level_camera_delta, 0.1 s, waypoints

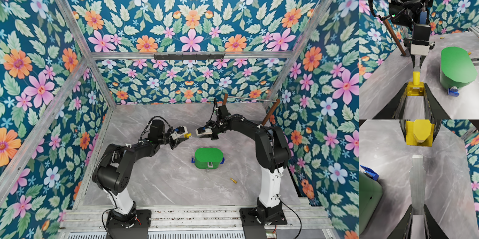R 118 797 519, -71 70 6, -23 -32 92, 19. L 28 738 478, 89 31 32, 25 25 -94, 28. Camera 888, -1 78 63, 100 1 0

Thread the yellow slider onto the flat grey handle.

R499501499500500500481 L508472491509507495472
